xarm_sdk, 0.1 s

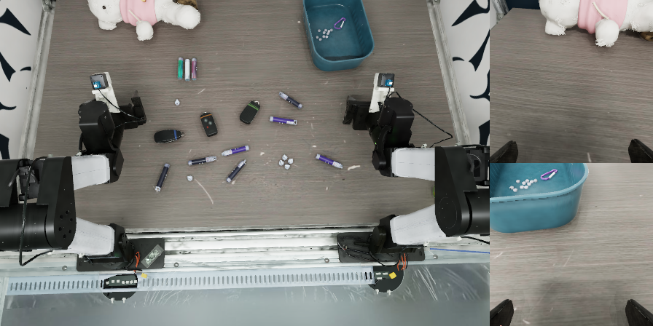R 366 -313 39, 84 -5 -53, -5 -100 1, 93. L 380 323 61, 89 8 -45, 10 -100 1, 93. Camera -44 26 861, 29 -2 -96, -3 -100 1
right.set_servo_cartesian([366.0, -313.3, 39.5, 179.0, -57.7, -1.9])
right.set_gripper_position(850)
left.set_servo_cartesian([380.0, 322.9, 60.9, 178.3, -63.4, 7.0])
left.set_gripper_position(850)

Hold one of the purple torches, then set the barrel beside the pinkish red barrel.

right.set_servo_cartesian([366.4, -313.2, 45.5, 179.0, -57.7, -1.9])
right.set_gripper_position(488)
left.set_servo_cartesian([377.0, 316.0, 60.9, 179.6, -62.6, 4.4])
left.set_gripper_position(481)
